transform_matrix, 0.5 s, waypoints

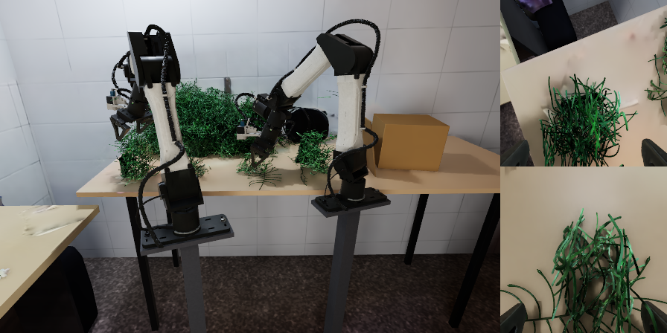R 304 -60 109, 20 33 -92, 82 -57 -3, 94. L 446 360 210, 30 38 -88, 77 -64 -1, 93. Camera -587 265 471, 88 -29 -38, -32 -95 -1
right matrix: 0.539 0.819 0.197 0.304 0.750 -0.573 0.331 -0.060 0.384 -0.031 -0.923 0.109; gripper: 0.094
left matrix: 0.563 0.769 0.301 0.446 0.670 -0.639 0.378 0.360 0.483 -0.011 -0.876 0.210; gripper: 0.093

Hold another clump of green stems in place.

right matrix: 0.525 0.817 0.238 0.316 0.743 -0.577 0.340 -0.057 0.415 -0.001 -0.910 0.086
left matrix: 0.763 0.514 0.392 0.372 0.447 -0.858 0.253 0.255 0.466 -0.018 -0.885 0.222; gripper: 0.078
